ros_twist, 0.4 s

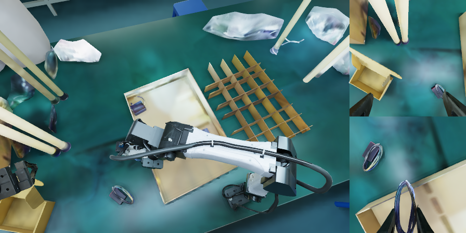R 236 26 177, 15 37 -92, 92 -38 -1, 27. L 277 352 321, 49 -1 -87, 0 -100 1, 92. Camera 68 -15 819, 39 -15 -91, -36 -93 0

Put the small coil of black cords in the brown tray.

right_twist: {linear: {x: 0.013, y: -0.051, z: -0.194}, angular: {x: 0.01, y: -0.02, z: -0.39}}
right_gripper: {position: 0.000}
left_twist: {linear: {x: 0.000, y: 0.000, z: 0.000}, angular: {x: 0.00, y: 0.00, z: 0.00}}
left_gripper: {position: 0.092}
